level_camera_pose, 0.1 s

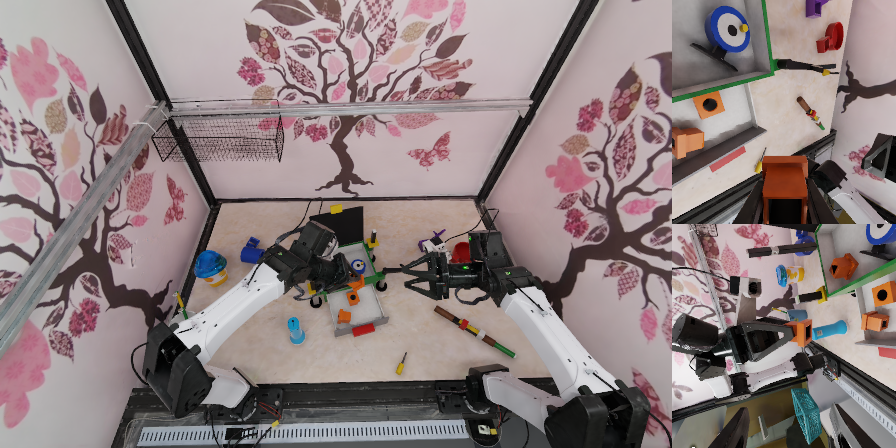R 174 617 347, -96 27 12, 26 96 -13, 61. L 35 665 368, 68 71 18, 71 -70 8, 26. Camera 888, -1 77 64, 100 1 0
R544654337404527512526596487061 L509666342568571518571430508026

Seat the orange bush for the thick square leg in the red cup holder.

R535645340401506514504599487062 L508654341586548515548413506000
